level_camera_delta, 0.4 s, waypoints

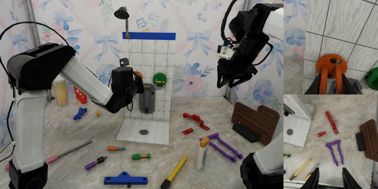R 291 209 575, -7 88 46, 99 1 13, 39. L -31 255 748, 14 0 99, 96 -25 -13, 32. Camera 484, 0 40 92, 100 -1 0

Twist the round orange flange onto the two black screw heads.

R500500500500500500501 L497507502503499536489
